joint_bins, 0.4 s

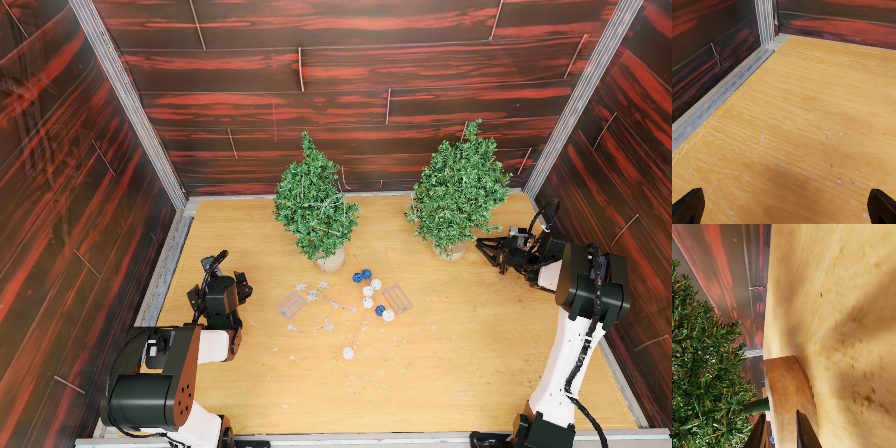R joints -18 135 72 32 -66 62, 514 -352 35, 67 71 -21, -16 -14 -98, 18. L joints 0 89 23 42 -25 -9, 377 369 86, 83 41 -37, 42 -91 -5, 91. Camera -122 47 879, 65 1 -76, -1 -100 -3

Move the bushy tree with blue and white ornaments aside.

132 132 140 118 126 125 50 128 128 128 128 128 128 255
